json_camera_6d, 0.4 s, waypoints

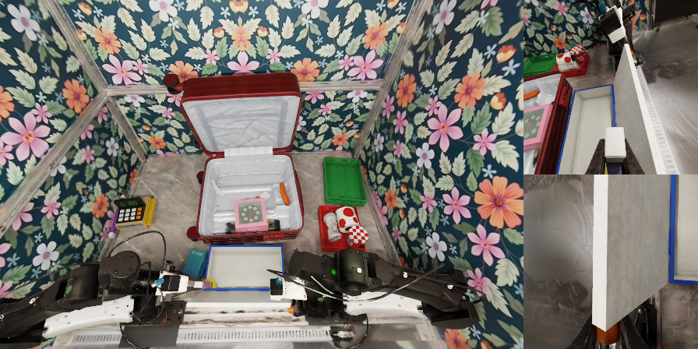R 95 368 621, -40 76 51, 0 -55 83, 21. L -170 287 591, 90 22 37, -4 90 -44, 14. Camera 897, -2 -64 -77
{"right": {"position": [0.095, 0.368, 0.621], "rotation": [-0.914, -0.339, -0.221, 0.004, -0.554, 0.833], "gripper": 0.021}, "left": {"position": [-0.170, 0.287, 0.591], "rotation": [0.426, -0.387, -0.818, -0.037, 0.896, -0.443], "gripper": 0.014}}

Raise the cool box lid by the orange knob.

{"right": {"position": [0.101, 0.369, 0.625], "rotation": [-0.926, -0.314, -0.211, 0.001, -0.562, 0.827], "gripper": 0.011}, "left": {"position": [-0.167, 0.285, 0.594], "rotation": [0.440, -0.401, -0.804, -0.013, 0.892, -0.452], "gripper": 0.000}}
